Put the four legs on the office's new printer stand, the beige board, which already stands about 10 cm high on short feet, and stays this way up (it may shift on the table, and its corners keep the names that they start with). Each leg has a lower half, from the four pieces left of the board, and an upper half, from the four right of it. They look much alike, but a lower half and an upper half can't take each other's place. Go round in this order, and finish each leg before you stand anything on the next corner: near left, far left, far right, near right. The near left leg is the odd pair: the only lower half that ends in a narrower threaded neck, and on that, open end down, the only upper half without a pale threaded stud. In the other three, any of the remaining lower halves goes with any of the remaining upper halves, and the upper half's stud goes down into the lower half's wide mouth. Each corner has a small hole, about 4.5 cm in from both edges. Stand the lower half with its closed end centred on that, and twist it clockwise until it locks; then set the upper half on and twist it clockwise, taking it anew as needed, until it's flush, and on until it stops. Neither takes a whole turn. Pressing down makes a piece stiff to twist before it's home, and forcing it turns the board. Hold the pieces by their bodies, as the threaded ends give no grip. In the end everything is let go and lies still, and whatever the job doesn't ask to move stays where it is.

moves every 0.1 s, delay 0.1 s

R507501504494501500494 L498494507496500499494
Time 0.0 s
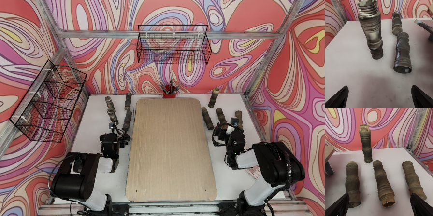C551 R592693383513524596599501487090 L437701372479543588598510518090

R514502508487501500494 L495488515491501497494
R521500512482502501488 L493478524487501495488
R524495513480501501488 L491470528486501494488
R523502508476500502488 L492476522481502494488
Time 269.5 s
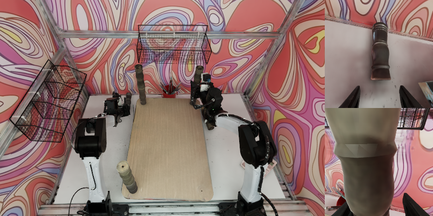C551 R549652428469496595595501531067 L442706422512560579596474505055

R484473488506468501500
R484472489506468501500
R484472490507468501500
R484475492507468501500
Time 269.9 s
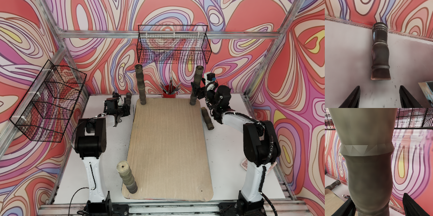C551 R548648426445494583583502555067 L442706422512560579596474505055

R484485493505468500500
R486492493503470499500
R487493492503473499500
R489491492503478500500
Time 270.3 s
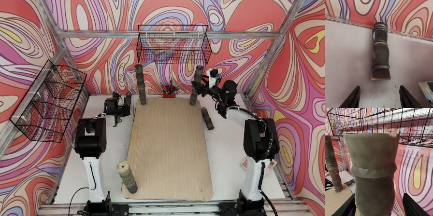C551 R547647425427492568568501574067 L442706422512560579596474505055

R490491492503483500500
R492492494502488500500
R495491496503492500500
R497491499503496500495
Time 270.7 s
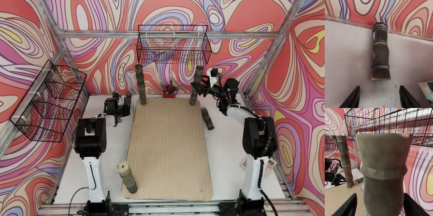C551 R544647423417492555555501583067 L442706422512560579596474505055

R499492501503497500495
R499493502502498500492
R500494502502499501492
R500496501501500501492
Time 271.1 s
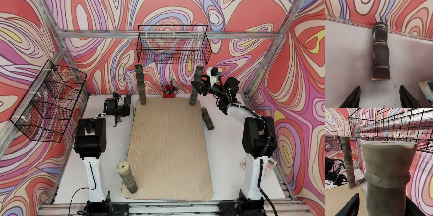C551 R544645423416491553553500585057 L442706422512560579596474505055

R500499501500500500492
R500498500501500500492
R500498500501500500492
R500499500501500500492
